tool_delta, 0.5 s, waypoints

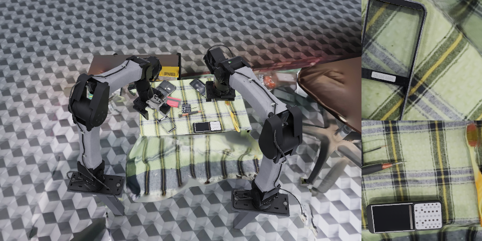R 140 834 604, 0 96 28, 100 -1 3, 57. L -118 934 605, 17 97 -17, -63 -2 -77, 70. Camera 1015, 0 86 52, 100 0 0

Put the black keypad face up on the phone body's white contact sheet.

R517385617501491497499 L431590422519504433501
